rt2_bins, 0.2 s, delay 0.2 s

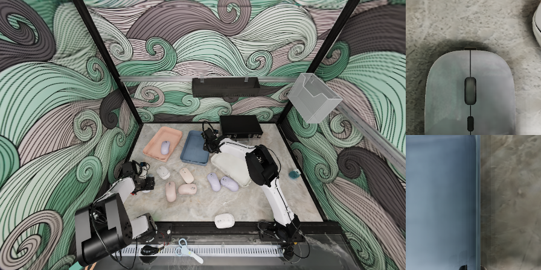R 470 10 39, 52 8 -85, -19 -96 -21, 10. L 224 382 23, 34 2 -94, 8 -100 1, 75. Camera -60 56 796, 65 0 -76, 0 -100 0

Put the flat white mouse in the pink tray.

0 128 128 127 127 128 128 193 127 128 128 129 128 128 107
